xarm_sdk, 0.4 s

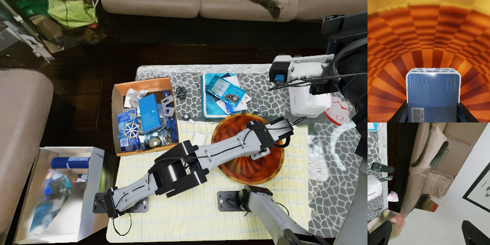R 314 -283 466, 90 -16 -41, 44 29 85, 92. L 202 -280 48, 10 -30 -95, -93 -36 2, 55. Camera 54 1 736, 34 -1 -94, -1 -100 1
right.set_servo_cartesian([313.8, -283.5, 466.1, 115.9, 19.3, 89.3])
right.set_gripper_position(848)
left.set_servo_cartesian([201.9, -280.4, 47.8, 178.9, -18.3, -68.6])
left.set_gripper_position(510)

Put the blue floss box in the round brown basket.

right.set_servo_cartesian([313.9, -283.4, 466.1, 115.9, 19.3, 89.3])
right.set_gripper_position(850)
left.set_servo_cartesian([206.5, -286.2, 34.9, 180.5, -17.5, -68.5])
left.set_gripper_position(135)
